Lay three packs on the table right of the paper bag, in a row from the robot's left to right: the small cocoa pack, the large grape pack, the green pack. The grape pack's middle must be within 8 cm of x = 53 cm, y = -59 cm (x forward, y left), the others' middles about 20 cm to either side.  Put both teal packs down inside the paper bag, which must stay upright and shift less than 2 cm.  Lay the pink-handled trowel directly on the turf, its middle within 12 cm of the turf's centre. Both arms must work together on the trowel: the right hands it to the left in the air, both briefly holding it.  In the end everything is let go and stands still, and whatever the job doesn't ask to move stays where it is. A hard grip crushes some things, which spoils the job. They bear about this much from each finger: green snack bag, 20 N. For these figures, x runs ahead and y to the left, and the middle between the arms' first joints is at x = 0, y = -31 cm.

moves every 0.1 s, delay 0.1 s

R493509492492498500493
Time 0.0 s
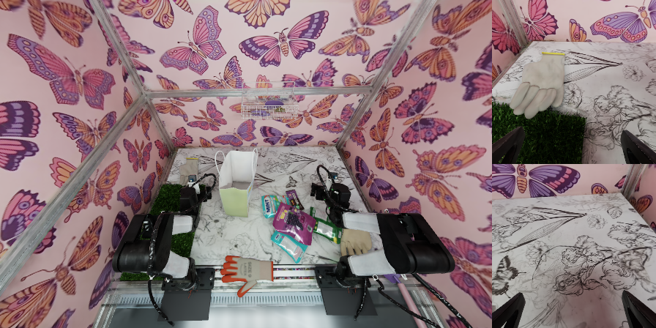C551 R598680359513545588599499486093 L436677360487540591599505512093

R486518485483496500493
R477519480477494500489
R470514479474492500493
R465510478473491500489
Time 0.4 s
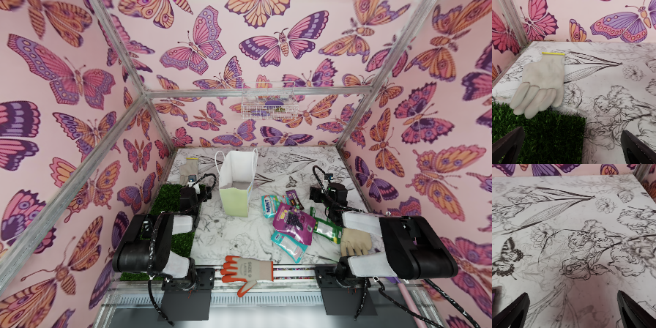C551 R592684355507559580600497493081 L436677360487540591599505512093

R463511474471491500492
R462510472471491500495
R465509471473492500500
R471507473476494500500
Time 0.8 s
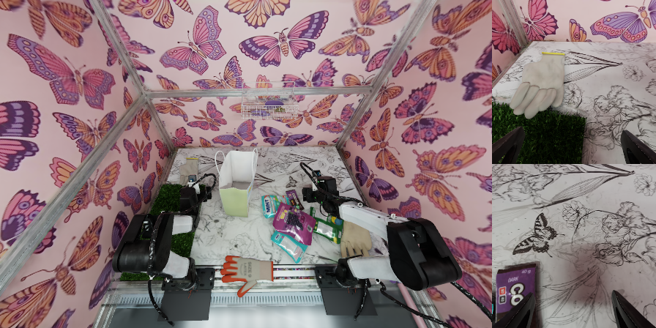C551 R579683352499576566600497505073 L436677360487540591599505512093

R483509478482497500500
R487510483486497500500
R487509487490497500500
R484505492493497501500
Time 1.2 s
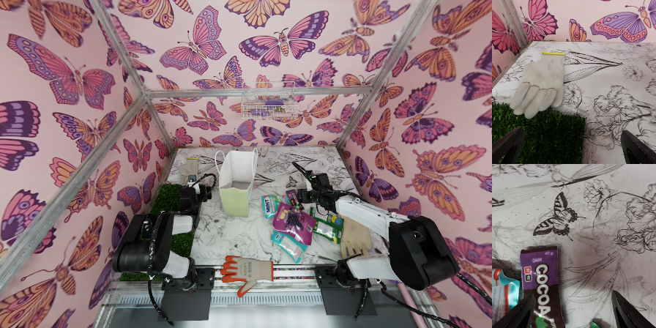C551 R574684347497584555599497510073 L436677360487540591599505512093

R484501496496497501500
R487500498497498501500
R488500498497498501500
R489500498497498501500
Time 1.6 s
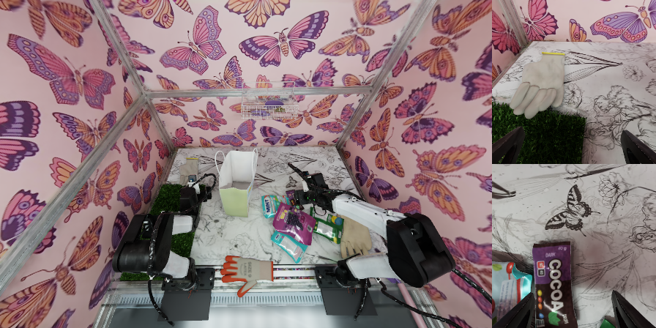C551 R570685347494584553599498514073 L436677360487540591599505512093

R489500498498498501500
R489500498498498501500
R492500499
R495500500
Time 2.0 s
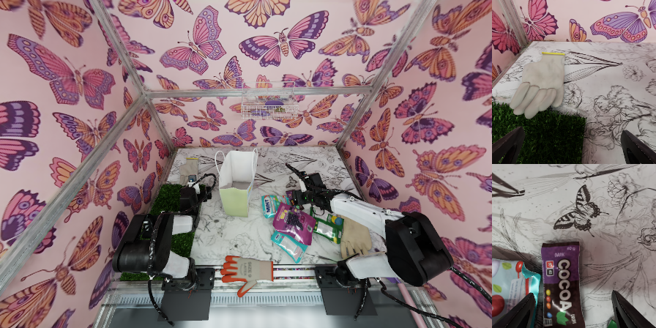C551 R567685346493585553599498516073 L436677360487540591599505512093

R497500500
R497500499
R497500499
R497500499
R497500499
R497500499
R498500499
hold
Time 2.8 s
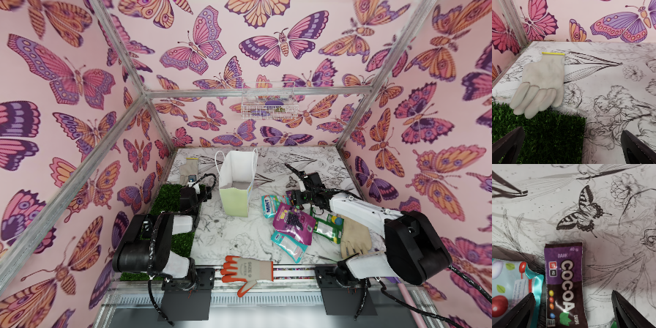C551 R567684347492585552599499516073 L436677360487540591599505512093

hold
hold
hold
hold
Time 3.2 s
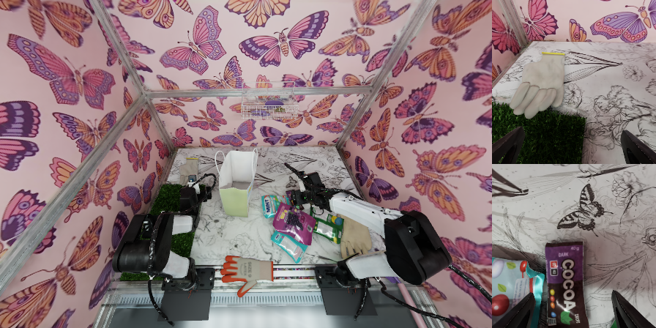C551 R566685346492585551599499516073 L436677360487540591599505512093

hold
R497509505
R495519510500499500500
R494525514
R492524516502498501500
R493517518504498501500
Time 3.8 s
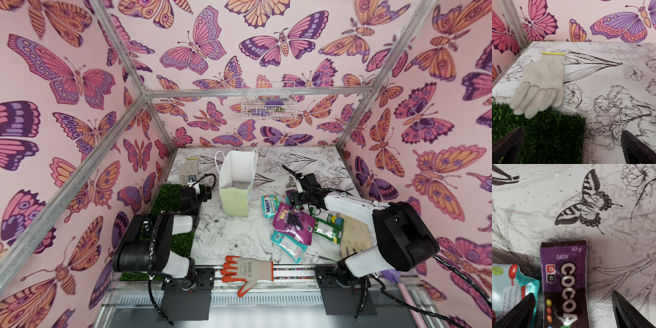C551 R566693348493588547599499516073 L436677360487540591599505512093

R494513518505498502500
R495512516504498501500
R496510516504498501500
R496505513504498501495
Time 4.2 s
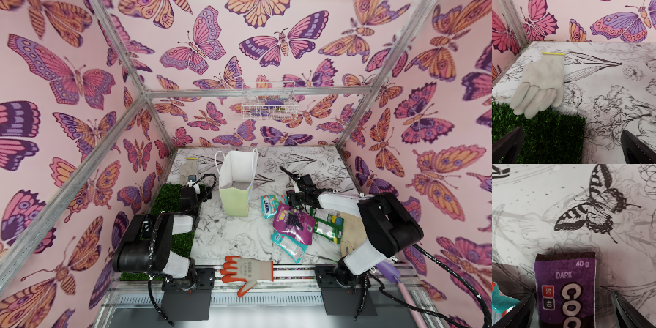C551 R564698352492587549599500517073 L436677360487540591599505512093

R499504508503499500495
R500503502502499500492
R501503500501499499492
R502504500500499499492
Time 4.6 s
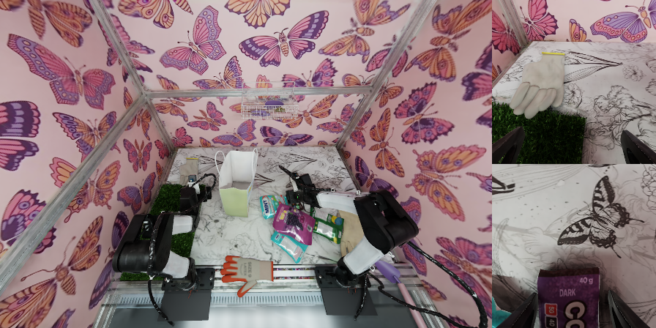C551 R563698354491586551599500517063 L436677360487540591599505512093

R502504499500499499492
R502504500500499499492
R502504499500499499492
R502504499500499499492
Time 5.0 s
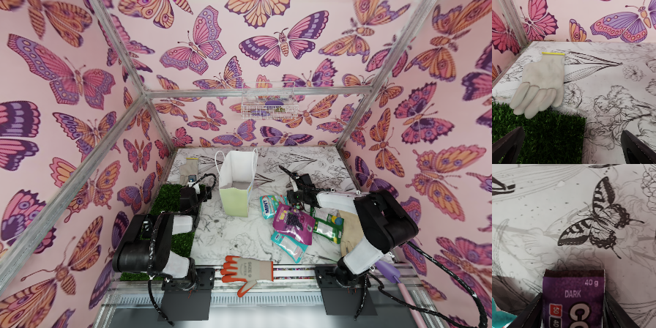C551 R563698354491585551599500517054 L436677360487540591599505512093

R502504499500499499492
R502504499500499499492
R502504499500499499492
R502504499500499499495
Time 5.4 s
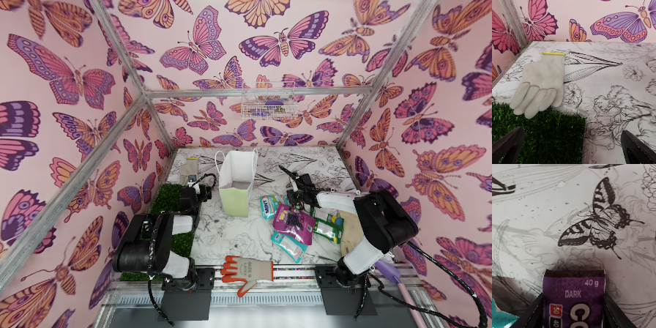C551 R563698354491585551598500518051 L436677360487540591599505512093

R502503498500499499506
R502494497
R502485497
R503477497
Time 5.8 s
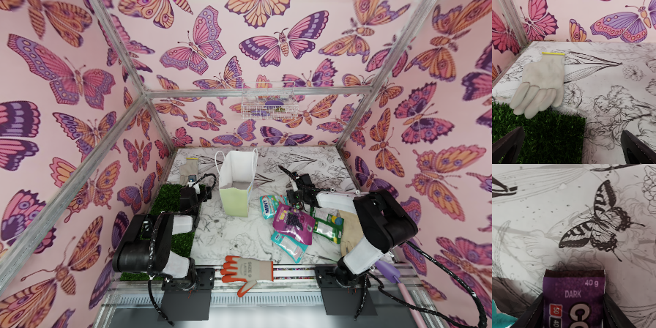C551 R563698354491585551598500518051 L436677360487540591599505512093

R502468497
R501460500
R500457502
R501468500
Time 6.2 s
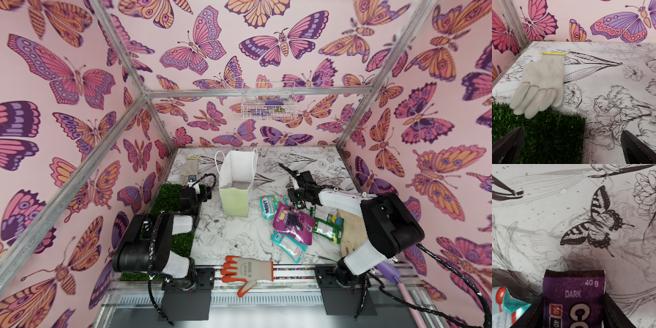C551 R563690354491586551598499518051 L436677360487540591599505512093

R502479498
R502488497
R501489499
R500487501
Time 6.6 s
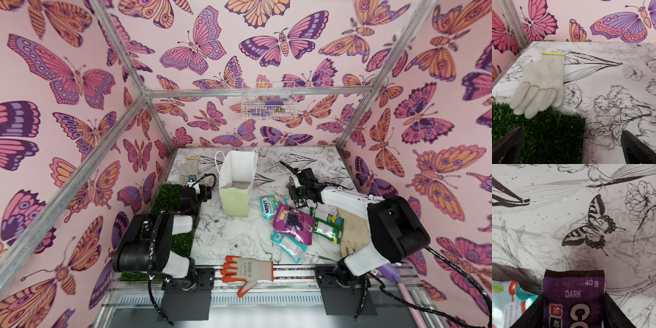C551 R563688353492587549598499519051 L436677360487540591599505512093

R500487502
R500486503503500501500
R500486503503500501500
R500486503503501501500
R500486503503501501500
R500486503503501502500
R500486503503501502500
R499486504503501502500
R496488518501503501500
R493490532498506500500
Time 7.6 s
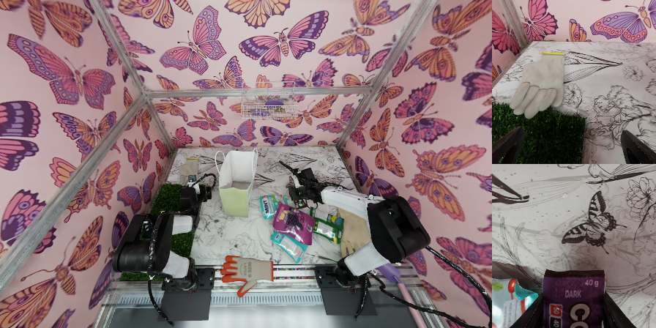C551 R563688353492587548598499519051 L436677360487540591599505512093

R492492535497507499500
R490498533496509499500
R490501528495510498500
R489501530496510497500
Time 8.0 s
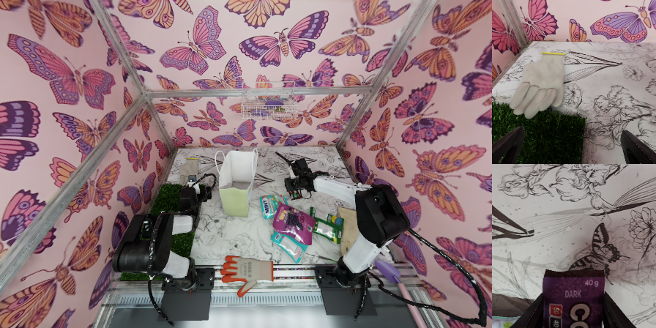C551 R558687367494588546599500513051 L436677360487540591599505512093

R485499532498509497500
R484499531498509497500
R483499531498509497500
R483500532499509497500
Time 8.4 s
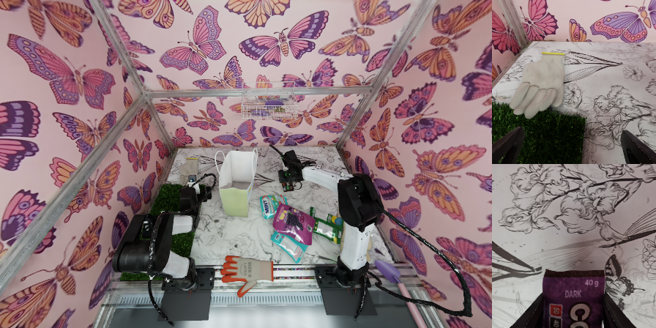C551 R551688379497589545600500507051 L436677360487540591599505512093

R483501531500509497500
R484502530500508497500
R484505530502507498500
R485507529503506498500
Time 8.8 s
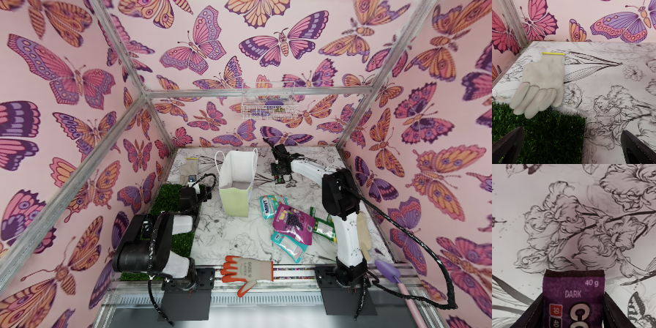C551 R543690392499588547600500502051 L436677360487540591599505512093

R487508525503505498500
R489506522503505499500
R494502514503504499500
R497503511503503499500
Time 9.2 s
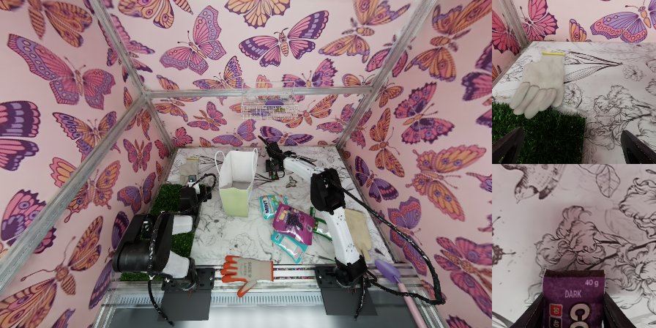C551 R538694399500587549600500500051 L436677360487540591599505512093

R498504509503503499500
R496505511503502499500
R497503510503502499500
R497500509504502500500
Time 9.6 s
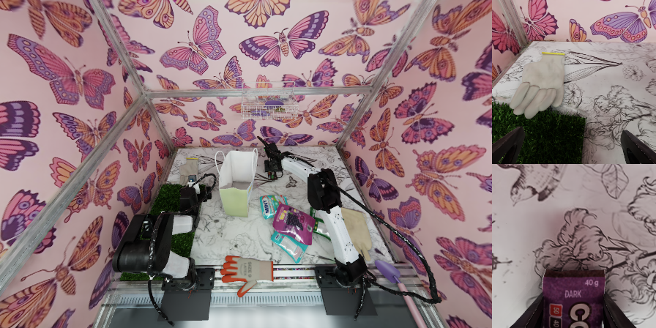C551 R538697401500587549600500500051 L436677360487540591599505512093

R498499508504502500500
R498502508503502499500
R499505507502502499500
R499506507
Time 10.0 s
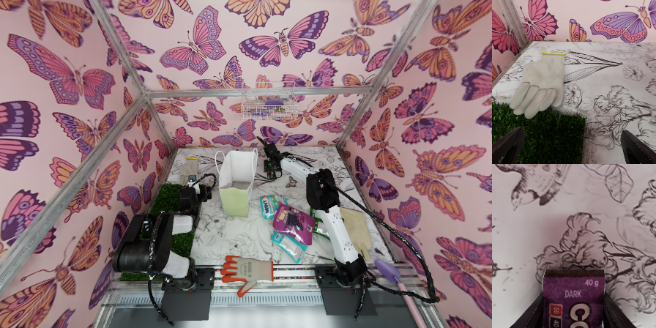C551 R537698403500586551600500500051 L436677360487540591599505512093

R500507503
R501506502501502499525
R501507500500501499525
R501507500500501499516
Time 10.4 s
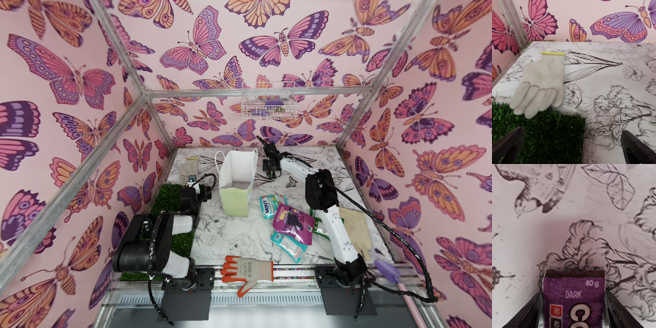C551 R536698404499585552600501500074 L436677360487540591599505512093

R502507499
R502507499
R502507498
R502507498
R502507498
R502507498
R502507498
R502507498
R502507498
R502507498
R502507498
R502507497
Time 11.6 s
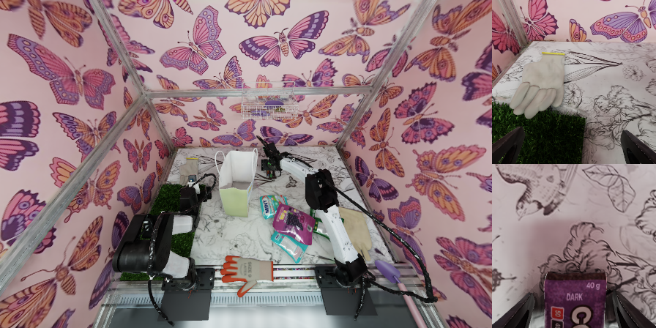C551 R536698404499585553600501500075 L436677360487540591599505512093

R502507497
R502507497
R502507496
R502506496
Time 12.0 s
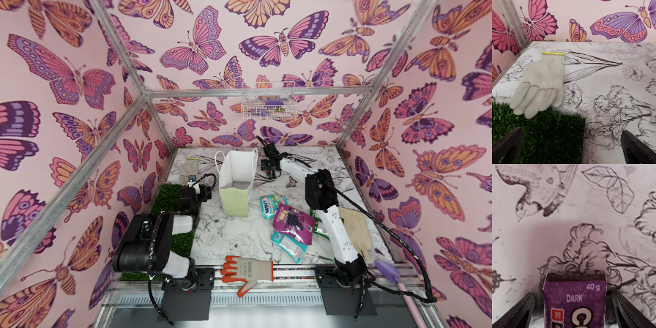C551 R536698405500584554600500499075 L436677360487540591599505512093

R504498490496501498500 L514503483493514507500
R505490483495501498500 L527506466486528513500
R505479478495501498500 L534495452486536517500
R504469474495501498500 L535486448489538518500
R510455468495499499500 L535485444492538518500
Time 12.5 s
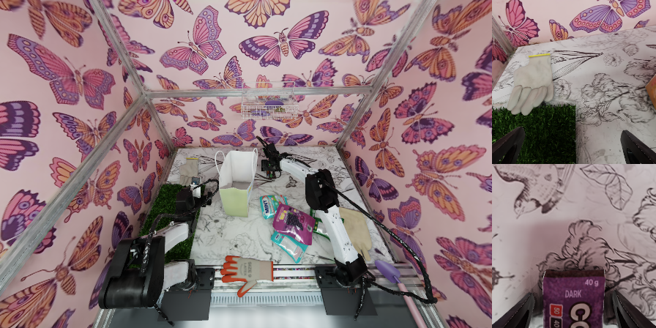C551 R537697401502586551600499499075 L443670351504542590597519487093

R516444465497499500500 L536490440492537517500
R530436462498498501495 L536493437493536518495
R539431462500497503495 L537493437495536519495
R547436459500497503492 L538491440499534522495
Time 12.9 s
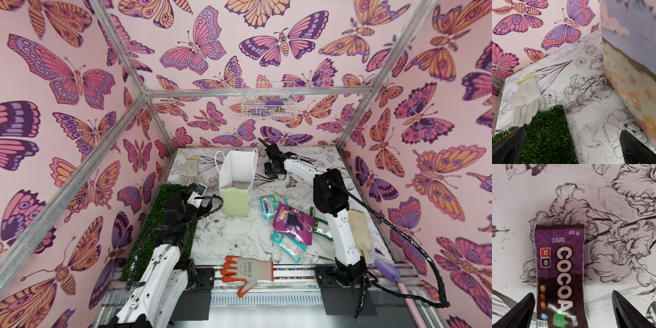C551 R543688388503590544600496501071 L452661334525543587583537458089

R552444457499497502492 L538486444503532523500
R550450454498496502492 L543482449510532524500
R547454452497495502494 L546481453515533525500
R546456449497494502492 L552477463522534523500
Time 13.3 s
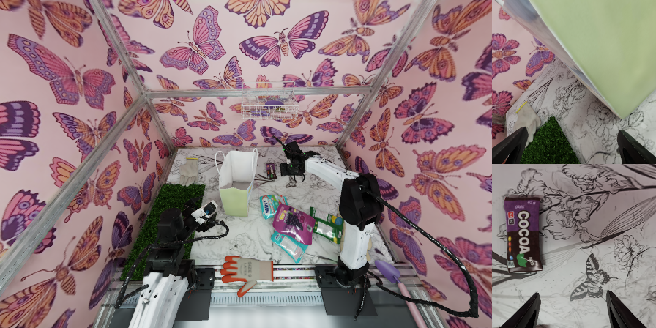C551 R561676374503591541600497500061 L465654318545539581554560441087

R547458447497494501493 L553471473527533522500
R547460443496493501493 L561474482529534518495
R545462442496493501495 L567475489531535515495
R544464441496493502500 L570486496530532512500
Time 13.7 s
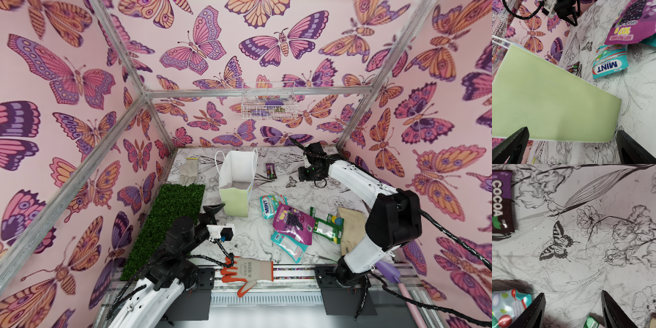C551 R578666359502593538600497502051 L486650308570533563514580442082

R543465440497493503500 L571496500530530510500
R539468444498494503500 L564504502529526506500
R534470448499494503500 L557507503529524503500
R527474456501495502500 L546508501528521499500
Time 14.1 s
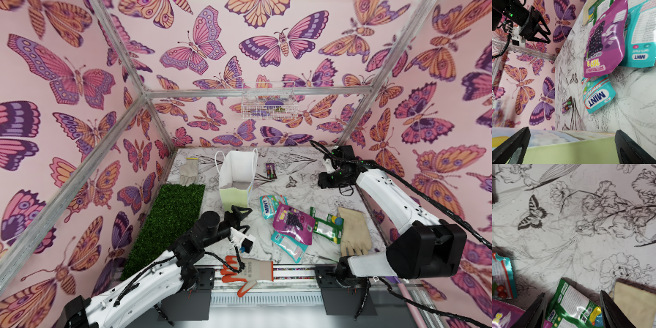C551 R594657344501593537600498502050 L507659307581536546485589458082

R524477461501496502500 L540508499526520496500
R519480467502497502500 L531509497522517495500
R516480472503499502500 L526506497519514494500
R511483478503499502500 L521504496516512494500
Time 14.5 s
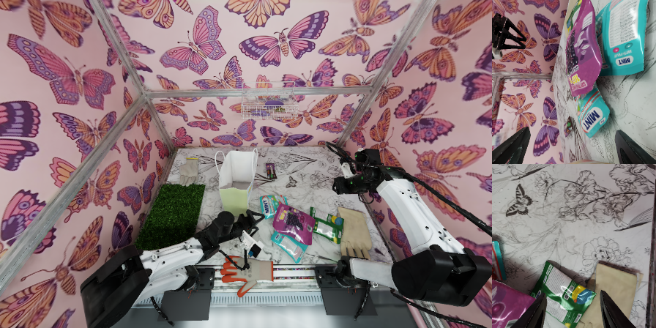C551 R603652336502593538600498500050 L516671307587534537474593474082

R508484483504500502500 L517506495514511494500
R503487488503499502500 L513506495511509495500
R498489490503498502500 L511507494509508497500
R495490492502498502500 L508508494505507499500
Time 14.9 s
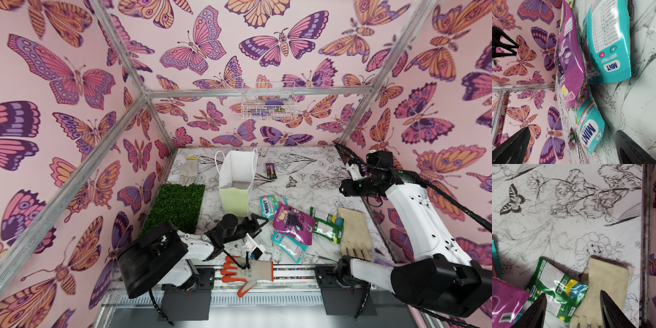C551 R607651333503592539600498498050 L520678307589531533473595484082

R495490492503498502500 L505513493501505501500
R495490492503498501500 L502510494500504502500
R495490493503498501500 L502505494500503501500
R495490493503498501500 L502500495500503499500
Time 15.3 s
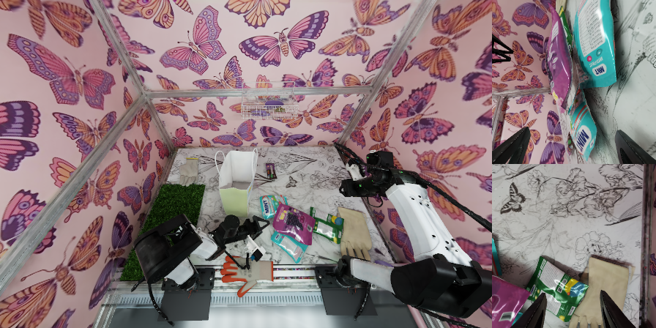C551 R606651333502592539600498498050 L520681306589533531470594486082

R496490493503498502500 L501500495
R496490493503498501500 L501500495
R495490493503498501500 L501502495
R495490493503498501500 L500502495
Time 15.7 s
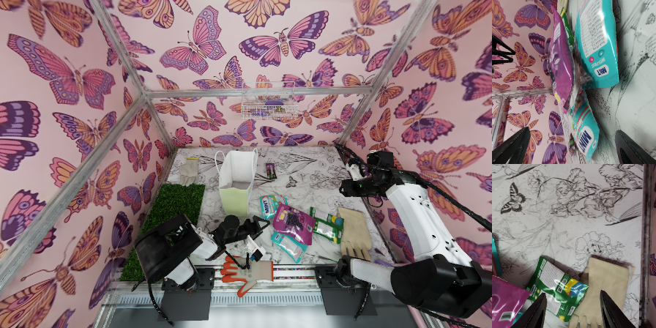C551 R606651333502592539600498498050 L521680306590531531471595487082

R496490493503498501500 L500502495
R496490493503499501500 L500503495
R496490493503499501500 L500502496
R495490493503499502500 L500502495
R496490493503499502500 L500503495
R496490493503499501500 L500503495
R495490493503498501500 L504503497
R495490493503498502500 L508504499
R496490493503499501500 L512504500498501500500
R495490493503498501500 L516500503
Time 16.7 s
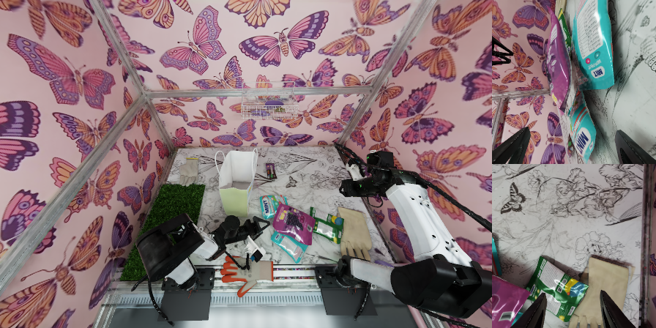C551 R606651333502592539600498499050 L521683306590533529470594486082

R495490493503499501500 L517496506499499497500
R496490493503499501500 L517497508499498497500
R496490493503499501500 L518498508499498497500
R497491493502499501500 L519499508499498498500
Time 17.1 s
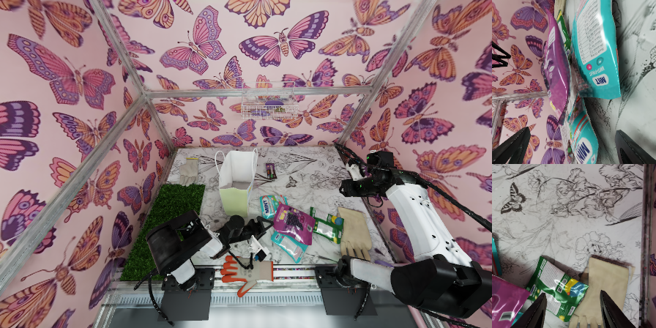C551 R606651333502592539600498499050 L526683307590533529470594486082

R496490493503499501500 L520498509
R496490493503499501500 L520498509
R496490493503499501500 L519500509
R496490493503499501500 L519501508
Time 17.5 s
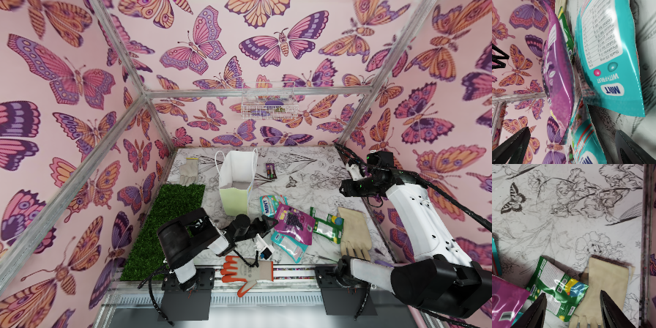C551 R606651333502592539600498499050 L531683309590532530471595486082

R496490493503499501500 L519501508
R496492494 L520501507
R497496496 L514500505498499499495
R498500498 L508501503498499499495
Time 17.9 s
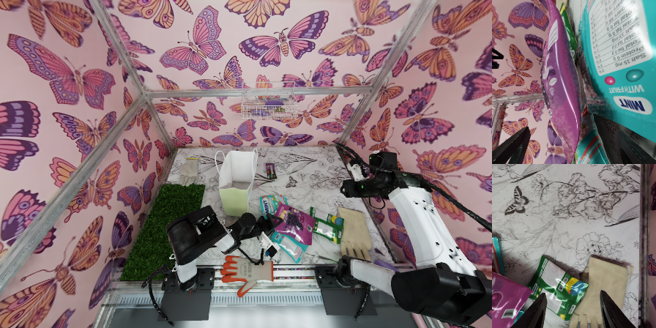C551 R606648332502591542600498499050 L537684311590531531471595487080

R498501499 L504501502498499499490
L503501501498500500490
L504501501498500499490
L504500501498500499490
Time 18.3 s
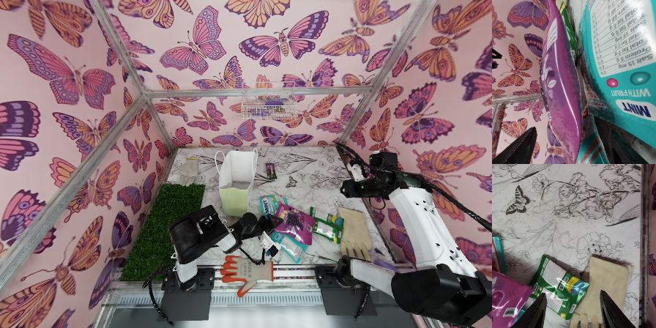C551 R606648332502591541600499499050 L537684311590532531471595487067

L504500501498500499490
L504499501498500499490
L504499501498500499490
L504499501498500499490
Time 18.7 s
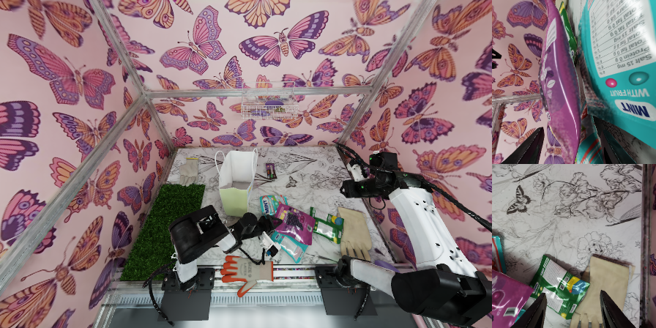C551 R605648331501591541600499499050 L537684311590532531471595486051

L504499501498500499490
L504499501498500499490
L504499501499500499490
L503499501499500499490
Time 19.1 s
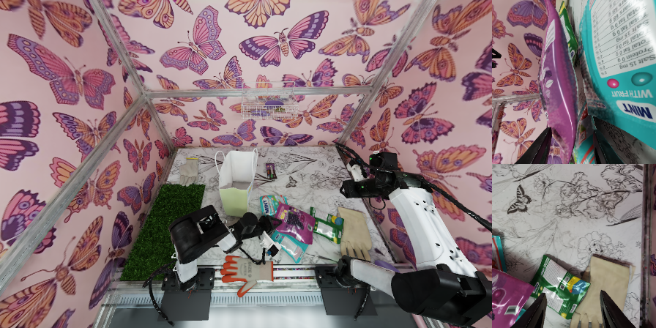C551 R605648331501591541600499500050 L537684311590532531472595485038

L502499500499500499490
L501498500500500499490
L501498500500500499490
L501498500500500499490
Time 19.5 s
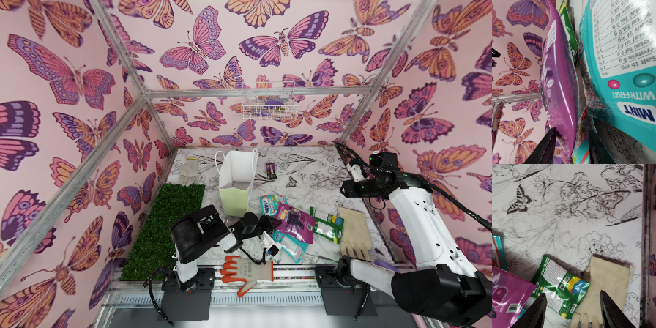C551 R605648331501591541600499500050 L537685311590532531472595485032

L501498500500500499495
L501498500500500499495
L500487499501500500495
L498476499501500500505
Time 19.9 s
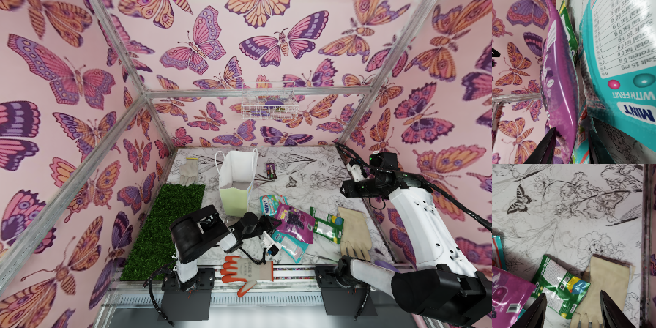C551 R605648331501591541600499500050 L537685311590532531472595484032

L497466498
L496459498
L496458499
L496461499
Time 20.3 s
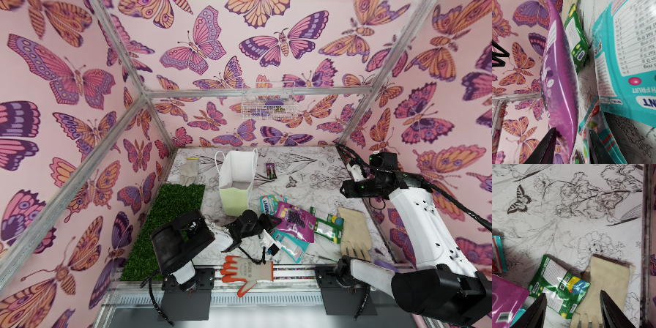C551 R605648331501591541600499500050 L536675310590532531471594484032

L497472500
L499483501
L499492501
L500492501
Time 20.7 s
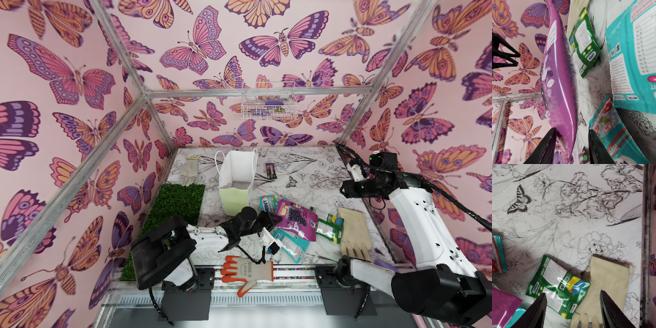C551 R605648331501591541600499500050 L535671310589534530470594482032

L501488502503501497500
L502486503503501496500
L502485502504501496500
L503485502504501496500
